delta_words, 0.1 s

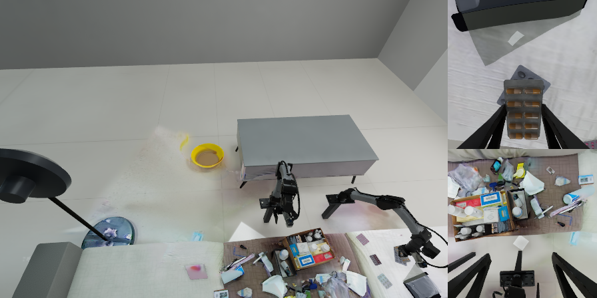R 370 1291 509, 3 88 -47, -100 1 -5, 93. L 1214 1558 386, 5 98 -18, -98 2 -19, 54. Camera 1601, 0 76 65, 100 0 0

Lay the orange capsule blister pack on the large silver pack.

R open 1 L right 1 up 1 near 4 tipnear 1 cw 2 tipleft 1 close 6
